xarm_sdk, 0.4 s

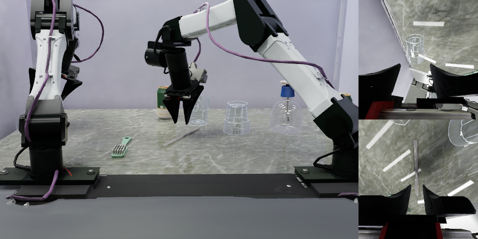R 336 27 58, 29 -18 -94, -50 -86 1, 34. L 397 436 117, -8 34 -94, -7 -94 -33, 86. Camera -705 46 303, 97 -1 -23, -1 -100 0
right.set_servo_cartesian([335.9, 27.4, 58.5, 179.2, -20.1, -30.0])
right.set_gripper_position(337)
left.set_servo_cartesian([397.0, 436.2, 116.6, -160.4, 5.7, -2.3])
left.set_gripper_position(846)

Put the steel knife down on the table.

right.set_servo_cartesian([355.3, 19.6, 21.7, 180.4, -20.1, -30.5])
right.set_gripper_position(333)
left.set_servo_cartesian([397.0, 436.2, 116.6, -160.5, 5.8, -2.2])
left.set_gripper_position(850)
